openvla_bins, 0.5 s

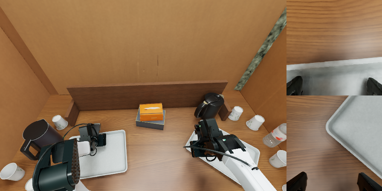R 266 261 665, 1 42 91, 100 -4 0, 54. L -278 263 864, -1 8 100, 100 -4 2, 69. Camera 820, -2 -69 -73

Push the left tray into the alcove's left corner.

128 128 128 128 128 128 156 127 91 166 150 127 127 202
